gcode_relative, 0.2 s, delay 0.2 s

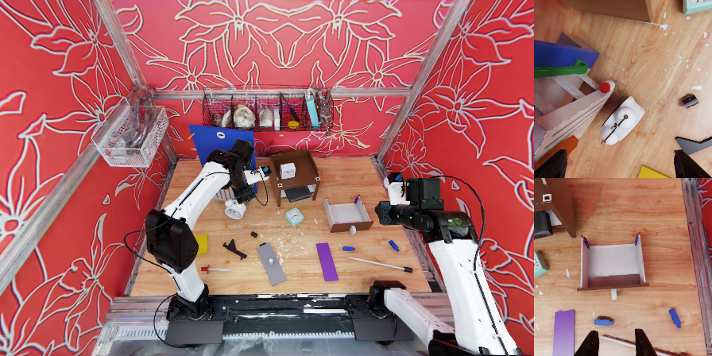R 226 -308 269, 64 1 -77, 1 -100 0, 29. L 357 151 216, 34 -9 -94, -88 -39 -28, 82. Camera -153 63 862, 66 0 -75, -1 -100 -1

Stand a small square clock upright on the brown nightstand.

T1 G91 G1 X-0.3 Y-0.1 Z0.5 A-0.1 B-0.2 C-0.2 S29.9
T2 G91 G1 X-0.5 Y-19.1 Z-10.5 A3.2 B1.1 C-7.2 S82.7
